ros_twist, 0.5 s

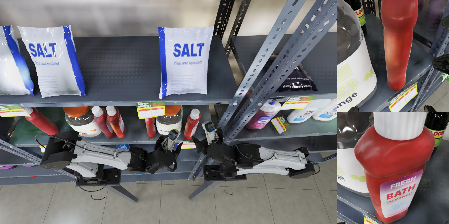R 143 -187 549, 81 39 -43, 45 -89 4, 88. L 114 -65 547, 71 -58 -40, -63 -77 0, 60. Camera -189 -9 1302, 52 -3 -86, -4 -100 2

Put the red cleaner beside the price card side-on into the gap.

right_twist: {linear: {x: -0.068, y: -0.124, z: 0.030}, angular: {x: -0.18, y: 0.51, z: 0.41}}
right_gripper: {position: 0.083}
left_twist: {linear: {x: -0.001, y: 0.001, z: -0.001}, angular: {x: 0.00, y: 0.00, z: 0.00}}
left_gripper: {position: 0.061}
